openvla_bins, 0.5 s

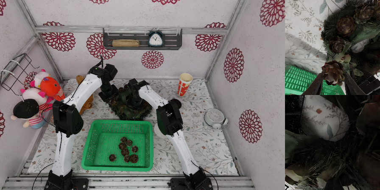R -65 99 995, -27 60 75, 93 35 6, 0. L -177 34 919, 12 55 83, 79 -56 26, 36. Camera 873, 1 -65 -76

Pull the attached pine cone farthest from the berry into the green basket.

128 128 128 128 128 128 0 127 129 128 128 128 128 0
